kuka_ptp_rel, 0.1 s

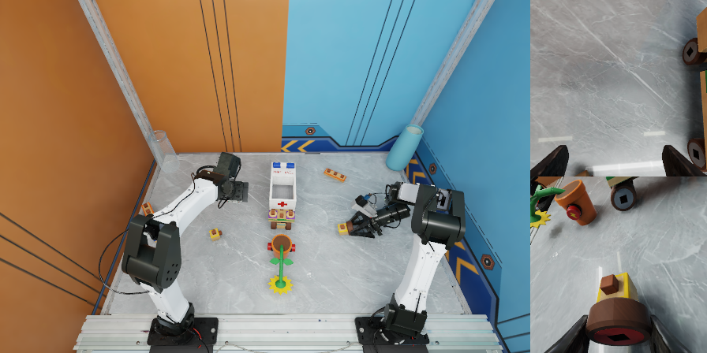R joints -15 127 79 -74 -53 -104, 322 -256 42, -9 85 -52, 94 -10 -33, 51. L joints -20 99 78 -39 -7 -14, 413 184 136, 51 -4 -86, -7 -100 1, 84. Camera -135 58 871, 65 1 -76, 0 -100 -1

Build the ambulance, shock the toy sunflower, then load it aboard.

R: PTP_REL {A1 0.07, A2 0.40, A3 0.02, A4 0.15, A5 0.15, A6 -0.20}
R: GRIP(10.4)
L: GRIP(84.3)
